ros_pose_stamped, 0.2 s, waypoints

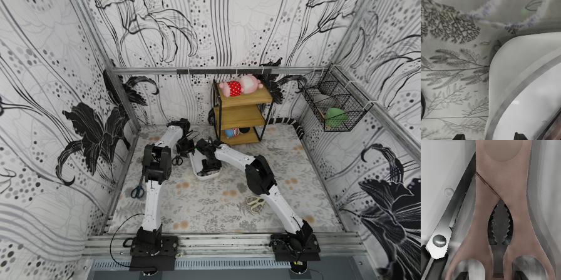R 375 53 19, 12 4 -99, 22 -97 -1, 35. L 455 180 58, 1 -20 -98, 25 -95 19, 34. Camera -128 62 893, 64 -1 -77, -1 -100 -1
right_pose: {position: {x: 0.3753, y: 0.0532, z: 0.0188}, orientation: {x: -0.992, y: -0.112, z: -0.063, w: 0.011}}
right_gripper: {position: 0.0354}
left_pose: {position: {x: 0.4549, y: 0.1801, z: 0.0582}, orientation: {x: 0.987, y: 0.127, z: -0.007, w: 0.100}}
left_gripper: {position: 0.0338}

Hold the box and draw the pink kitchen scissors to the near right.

right_pose: {position: {x: 0.3750, y: 0.0498, z: 0.0150}, orientation: {x: -0.992, y: -0.113, z: -0.056, w: 0.007}}
right_gripper: {position: 0.0357}
left_pose: {position: {x: 0.4530, y: 0.1802, z: 0.0557}, orientation: {x: 0.987, y: 0.126, z: -0.007, w: 0.098}}
left_gripper: {position: 0.0345}
